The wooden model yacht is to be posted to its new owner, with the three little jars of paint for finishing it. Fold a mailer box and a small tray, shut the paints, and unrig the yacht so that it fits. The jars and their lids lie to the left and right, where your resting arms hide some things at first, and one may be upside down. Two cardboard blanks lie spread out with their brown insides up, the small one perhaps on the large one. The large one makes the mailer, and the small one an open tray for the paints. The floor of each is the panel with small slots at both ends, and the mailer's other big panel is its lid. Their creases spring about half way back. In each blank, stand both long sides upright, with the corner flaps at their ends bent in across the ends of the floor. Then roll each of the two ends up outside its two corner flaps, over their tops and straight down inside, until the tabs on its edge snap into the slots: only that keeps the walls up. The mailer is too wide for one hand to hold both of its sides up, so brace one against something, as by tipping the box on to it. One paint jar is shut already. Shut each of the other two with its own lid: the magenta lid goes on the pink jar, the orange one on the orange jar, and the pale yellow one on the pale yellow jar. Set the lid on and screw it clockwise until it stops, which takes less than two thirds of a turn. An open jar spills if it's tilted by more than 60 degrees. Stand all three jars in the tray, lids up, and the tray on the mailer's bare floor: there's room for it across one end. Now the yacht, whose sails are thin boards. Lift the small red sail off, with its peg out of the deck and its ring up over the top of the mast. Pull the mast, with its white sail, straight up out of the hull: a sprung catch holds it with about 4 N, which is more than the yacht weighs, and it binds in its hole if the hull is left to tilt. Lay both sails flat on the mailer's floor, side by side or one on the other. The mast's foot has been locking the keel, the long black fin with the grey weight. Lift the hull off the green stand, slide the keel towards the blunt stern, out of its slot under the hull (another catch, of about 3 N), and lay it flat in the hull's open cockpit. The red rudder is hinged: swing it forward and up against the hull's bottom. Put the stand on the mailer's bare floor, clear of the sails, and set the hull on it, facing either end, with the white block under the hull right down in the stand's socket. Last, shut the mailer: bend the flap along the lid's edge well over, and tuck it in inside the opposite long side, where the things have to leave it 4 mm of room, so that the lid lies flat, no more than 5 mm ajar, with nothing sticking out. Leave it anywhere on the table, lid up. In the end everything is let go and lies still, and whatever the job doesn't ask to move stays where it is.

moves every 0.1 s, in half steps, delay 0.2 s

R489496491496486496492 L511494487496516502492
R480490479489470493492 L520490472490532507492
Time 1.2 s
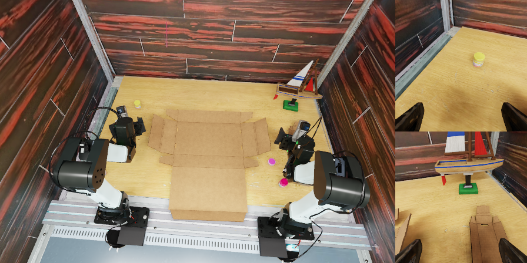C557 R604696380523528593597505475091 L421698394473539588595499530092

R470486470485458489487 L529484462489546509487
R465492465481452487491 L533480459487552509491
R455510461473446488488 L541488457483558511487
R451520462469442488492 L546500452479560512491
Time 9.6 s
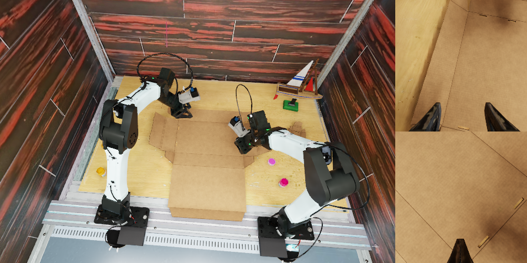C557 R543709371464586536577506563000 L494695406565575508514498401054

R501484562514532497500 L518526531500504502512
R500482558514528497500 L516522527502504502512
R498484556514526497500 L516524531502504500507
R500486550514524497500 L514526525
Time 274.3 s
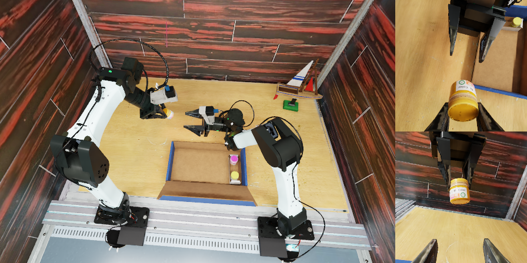C557 R489673377401487506508482598054 L470659377557581516514509401031

R566482499504510504500 L509498485473472510490
R569488507500520502500 L520522478467466513490
R573494510498524502500 L527518482471466514490
R580492522498532502500 L541524483475462512490
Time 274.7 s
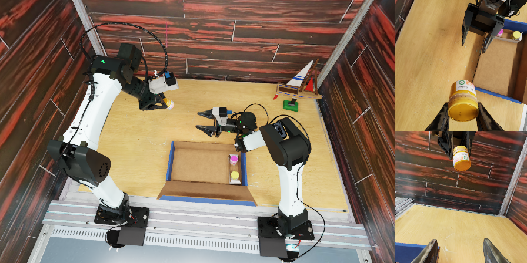C557 R500674377401486510513482598054 L473647376555581520523508403031

R580490528500536502500 L549538482477458512490
R578492528498536502500 L553552482477458514490
R581494530500538502500 L557554482481456514490
R581496530500538502500 L557548488485452511490
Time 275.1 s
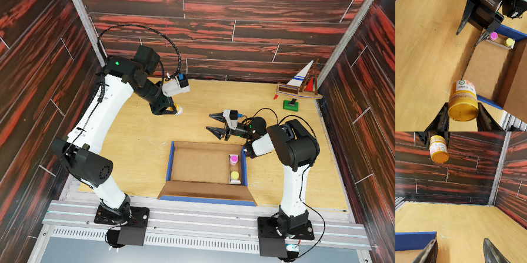C557 R512677379404488525526487596054 L482650370549586516534498406031

R580496528500536500500 L555544490489452511490
R583496530500538500500 L557544490489452511490
R585494530502538500500 L560548491489452511490
R582498528502538500500 L560554493487452511490
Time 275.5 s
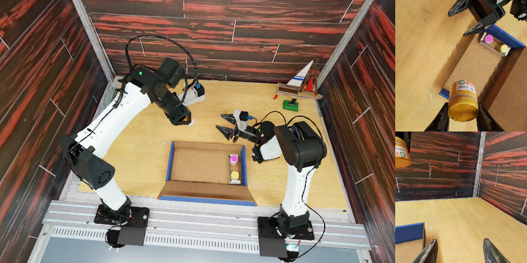C557 R523681383410490542542493590054 L493655364542589515548492413031

R582500528502538498500 L564564495485452513490
R584500528502538498500 L566564495487452513490
R582498526502536498500 L564558495489454513490
R584498526502536498500 L568548493491454511490
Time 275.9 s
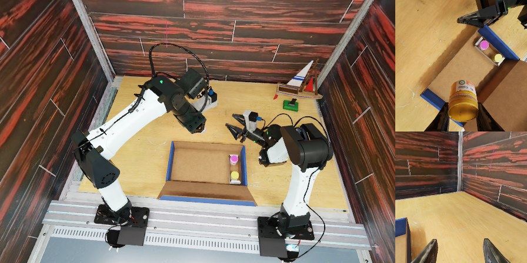C557 R535684386419493558558496581054 L503661358536592515562488423031

R586498525500538498500 L570542495493452511490
R584498524500536498500 L566542493493454511490
R586500523500538496500 L563548487491454513490
R586502523498538496500 L559554483489454515490
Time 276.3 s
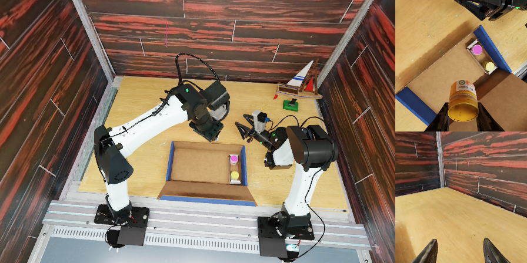C557 R547687390430496571571499570054 L516667353530594513574486435031

R584506522498536496500 L557554484489454515490
R586508523496536496495 L557556480489456517490
R588512523494538496495 L555558480487454519490
R586516521492536497500 L551556480489456519490
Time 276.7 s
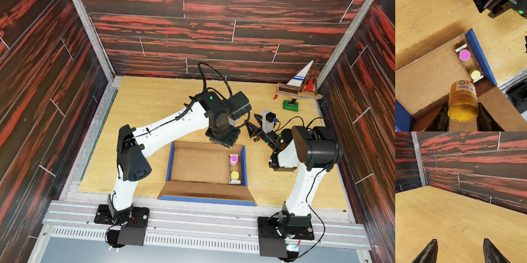C557 R559689393444498583583501556053 L528672349526596511584484449031

R590522521490538495500 L537572483488456521490
R596526523490540495500 L521586484486456525490
R586524519490536495500 L507582491488460525490
R588526521490538497500 L498594496488460525490
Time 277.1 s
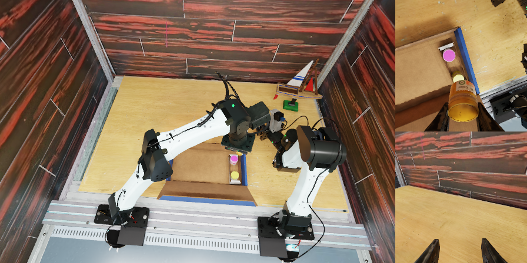C557 R571691397459502591591502541049 L540678344521597508592483465031

R592528523488538497500 L488602499486462525490
R588528523490536497500 L486598499488466525490
R594530525488538497500 L488582501492474521490
R594534525488538497500 L488562505495484516490
